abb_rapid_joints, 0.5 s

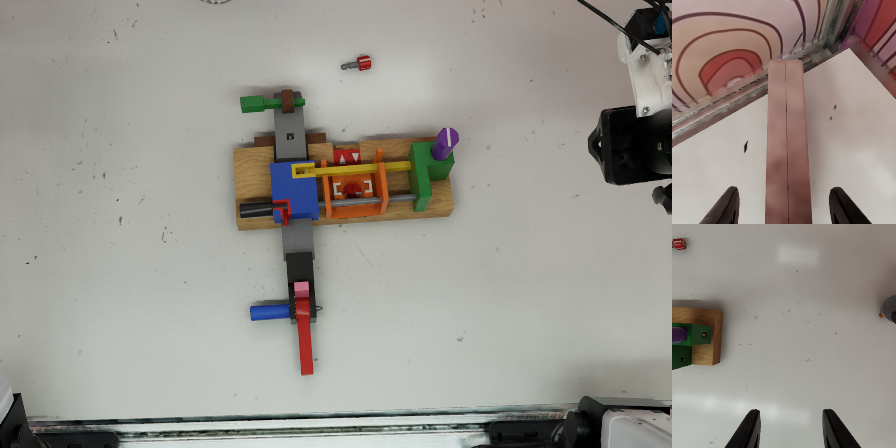R joints -4 74 71 -63 -5 -11, 292 -312 202, 41 5 -91, 13 -99 0, 40. L joints 4 142 125 -44 -35 -46, 574 442 87, 35 61 -71, 86 -51 -1, 54. Camera 0 0 854, 31 -5 -95, -3 -100 4
T_ROB_R: MoveAbsJ [-3.8,73.9,70.6,-63.2,-5.0,-10.9], vmax, fine, tool0;
T_ROB_R: g_MoveTo 40.2;
T_ROB_L: MoveAbsJ [3.8,142.1,125.5,-44.4,-35.4,-45.6], vmax, fine, tool0;
T_ROB_L: g_MoveTo 53.9;

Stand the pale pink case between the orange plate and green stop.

T_ROB_R: MoveAbsJ [-3.8,73.9,70.6,-63.2,-4.8,-10.9], vmax, fine, tool0;
T_ROB_R: g_MoveTo 40.1;
T_ROB_L: MoveAbsJ [5.3,146.4,130.0,-43.2,-34.7,-44.6], vmax, fine, tool0;
T_ROB_L: g_MoveTo 53.3;
